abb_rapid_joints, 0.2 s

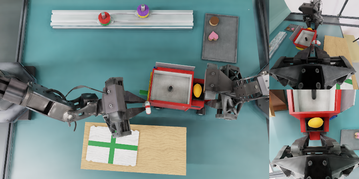R joints 8 -17 63 -13 22 27, -15 -208 49, 5 40 -91, 99 -13 0, 40. L joints -17 6 37 -66 -26 50, -59 -8 143, 15 -86 -48, -98 -17 0, 11. Camera -167 -9 796, 23 4 -97, 1 -100 -4
T_ROB_R: MoveAbsJ [8.3,-17.5,63.0,-13.3,21.9,26.8], vmax, fine, tool0;
T_ROB_R: g_MoveTo 39.9;
T_ROB_L: MoveAbsJ [-17.2,5.5,36.8,-65.7,-26.5,50.3], vmax, fine, tool0;
T_ROB_L: g_MoveTo 11.1;

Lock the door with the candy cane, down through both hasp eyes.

T_ROB_R: g_MoveTo 24.1;
T_ROB_L: MoveAbsJ [-17.1,6.3,37.4,-65.6,-26.7,49.9], vmax, fine, tool0;
T_ROB_L: g_MoveTo 0.0;
